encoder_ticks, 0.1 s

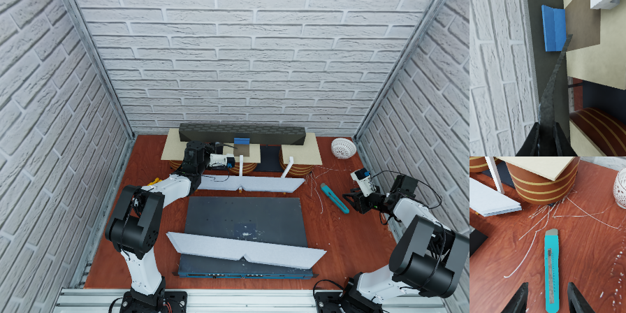R joints -31 88 49 -24 -42 -50, 343 -378 105, 65 39 -66, 50 -86 -2, 41. L joints -17 105 62 23 -1 91, 510 145 178, 91 -28 -32, -31 11 -95, 16. Camera -118 64 890, 63 -1 -78, 0 -100 1
1700,3044,2607,1780,1571,1478,41,1849,3240,2757,2314,2042,3083,16

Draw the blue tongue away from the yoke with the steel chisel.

1700,3044,2607,1780,1571,1478,41,1844,3258,2783,2398,2018,3113,0
